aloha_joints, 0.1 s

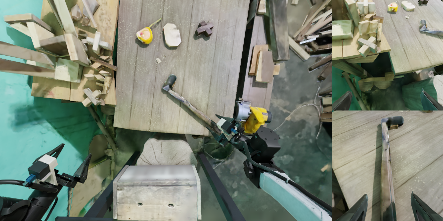R joints -2 134 47 39 -42 -33, 415 -200 -83, 52 65 -55, 76 -65 -5, 58. L joints 8 77 25 10 23 19, 335 286 66, 74 -28 -62, -35 -94 0, 92. Camera 492 -31 500, -5 4 -100, 0 -100 -4
[0.145, 1.340, 0.433, 0.171, 0.395, 0.330, 1.00, -0.033, 2.345, 0.825, 0.679, -0.727, -0.573, 0.64]

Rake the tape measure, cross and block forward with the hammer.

[0.145, 1.340, 0.433, 0.171, 0.395, 0.330, 1.00, -0.024, 2.352, 0.845, 0.680, -0.755, -0.585, 0.63]
